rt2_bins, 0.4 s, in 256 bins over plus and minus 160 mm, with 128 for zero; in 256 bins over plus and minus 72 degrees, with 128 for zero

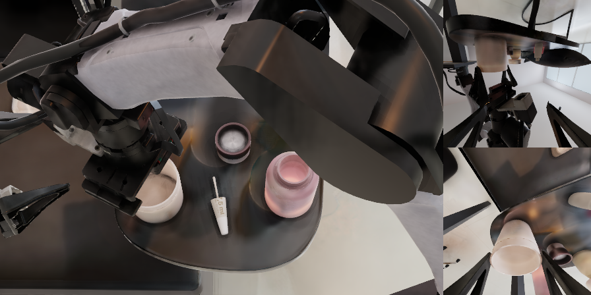R 275 40 680, -1 -2 -100, 69 -72 0, 73. L 323 139 722, 11 -98 -17, 99 12 -2, 92. Camera -5 9 1328, 40 -9 -91, -32 -95 -5

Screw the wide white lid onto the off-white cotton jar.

0 137 138 161 130 127 106 59 128 128 128 128 128 128 0
